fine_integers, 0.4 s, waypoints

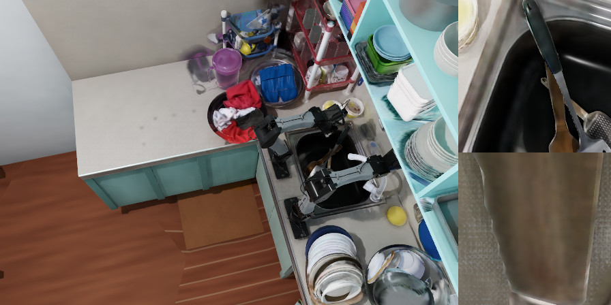R 510 -120 516, 99 -1 -17, -1 -100 2, 24. L 263 205 295, 49 15 -86, 29 -96 0, 39. Camera -430 -580 1964, 10 42 -90, 97 -23 0
50998,-12040,51559,23869,74,20172,2405,26326,20545,29518,-29171,-4323,-8094,3902

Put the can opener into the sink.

49570,-11960,50874,24130,-53,20015,0,26306,20534,29500,-29176,-4318,-8078,3914
